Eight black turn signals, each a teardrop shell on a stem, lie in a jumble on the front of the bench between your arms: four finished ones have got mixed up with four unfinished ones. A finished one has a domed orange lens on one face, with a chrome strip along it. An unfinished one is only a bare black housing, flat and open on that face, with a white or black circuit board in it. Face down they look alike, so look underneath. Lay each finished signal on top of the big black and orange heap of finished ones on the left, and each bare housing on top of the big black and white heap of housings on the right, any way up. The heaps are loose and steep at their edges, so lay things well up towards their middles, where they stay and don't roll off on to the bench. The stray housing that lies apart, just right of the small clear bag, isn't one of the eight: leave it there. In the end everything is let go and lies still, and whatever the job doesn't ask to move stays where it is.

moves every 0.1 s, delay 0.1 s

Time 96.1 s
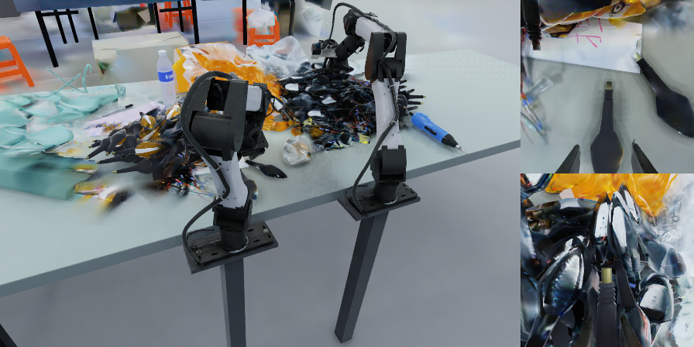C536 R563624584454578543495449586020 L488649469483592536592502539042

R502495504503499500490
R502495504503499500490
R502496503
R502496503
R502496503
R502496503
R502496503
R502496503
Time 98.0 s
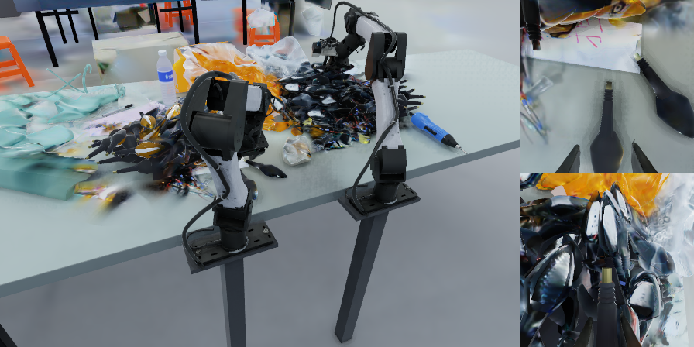C536 R563623586454576546494445584020 L488649469483592536592502539042

R500513496
R500511496
R500509495
R501509494
R501509492
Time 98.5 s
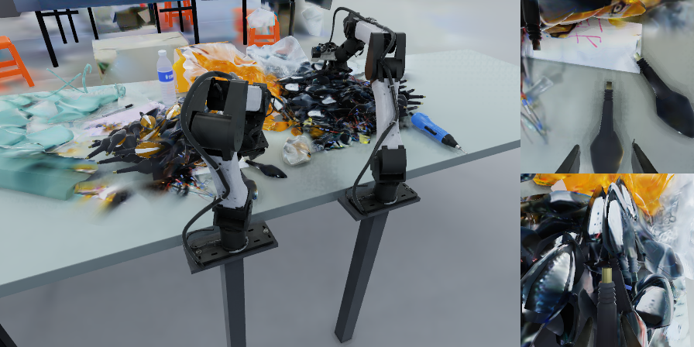C536 R563627587453575546493444583020 L488649469483592536592502539042

R500500500500500500490
R500500500
hold
hold
hold
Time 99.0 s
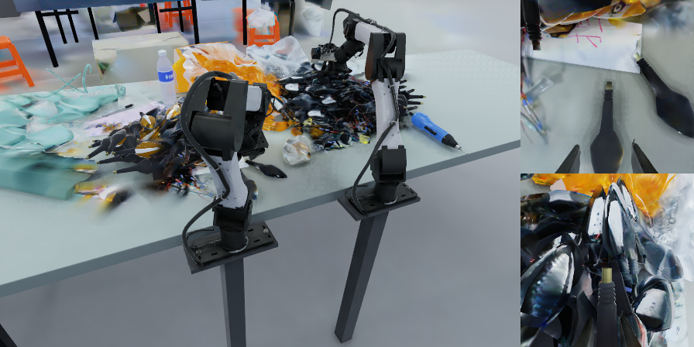C536 R562627587453575547492444582020 L488649469483592536592502539042

R500501500500500500515 L500515500
R500501500500500500515 L499530501500502500500
R500501500500500500512 L499530497
L498535495496503501500
L499539498497504500500
L498534496496504501500
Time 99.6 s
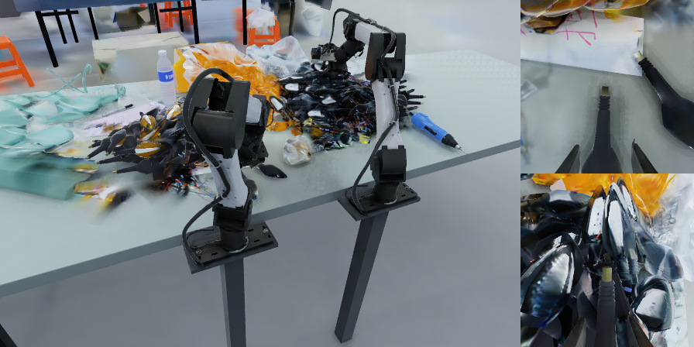C536 R562627587453575547492444582034 L489658471484590540592499539042

R505490495 L499528492494503501500
R510479489 L499521496496502500500
R515467484 L500517498497502499500
R518454482503500500500 L499514496496502500500
R517446481505499501500 L500511497497502499500
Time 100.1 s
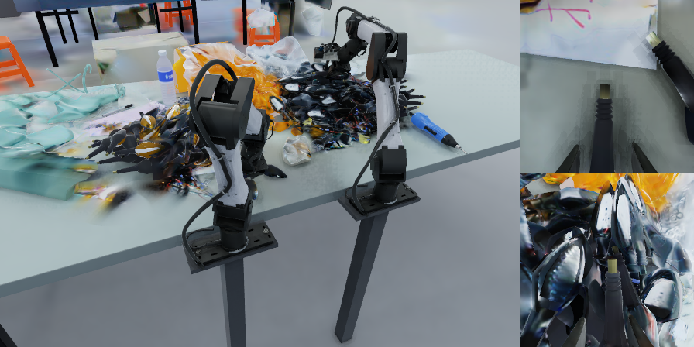C536 R566626584454578543493449586034 L489667470484591539593501537042

R516442476508499501500 L500509498497502499500
R515443471509498501500 L500507497497502499500
R514450467507498501500 L500506497497502499500
R510466471503498501500 L500505497497501499500
R508479475 L500504498497501499460
